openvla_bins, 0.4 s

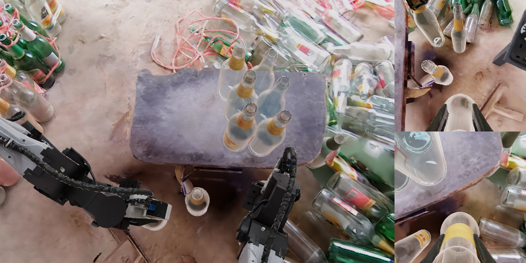R 178 144 794, 25 -21 94, 90 40 -15, 34. L -96 182 721, 66 38 65, -21 92 -33, 31. Camera 1076, 0 -34 -94

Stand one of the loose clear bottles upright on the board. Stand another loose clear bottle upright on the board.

127 127 128 129 129 128 42 128 128 129 128 127 128 42
